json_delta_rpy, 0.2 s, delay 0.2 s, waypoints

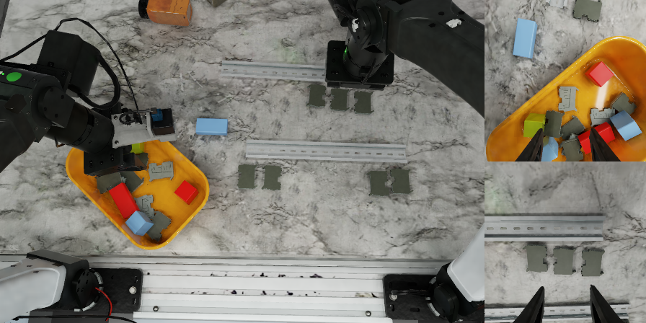R 360 -154 78, 18 -2 -98, -8 -100 1, 43. L 215 201 103, 4 -34 -94, -99 -16 2, 45. Camera 7 -6 712, 30 6 -95, 2 -100 -5

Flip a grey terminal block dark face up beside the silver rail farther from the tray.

{"right": {"position": {"x": 0.7, "y": 0.2, "z": 0.0}, "rotation": {"roll": 0.5, "pitch": -0.5, "yaw": 0.0}}, "left": {"position": {"x": -5.3, "y": 2.5, "z": -10.0}, "rotation": {"roll": -0.2, "pitch": -0.9, "yaw": -1.2}, "grip": 0.50}}
